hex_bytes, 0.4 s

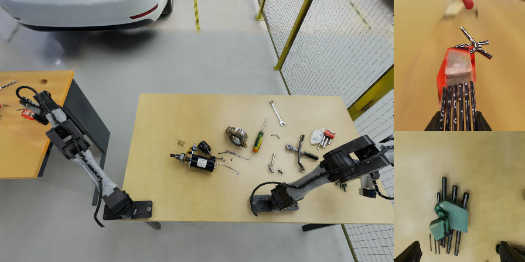R 663 863 303, -1 100 0, -99 -1 12, 76. L -807 893 624, -84 51 20, 23 1 97, 32. Camera 957, 1 86 52, 100 -1 0

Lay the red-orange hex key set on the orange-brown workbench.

7967AE8ED8038017F92BC7897E685B800800800FFF
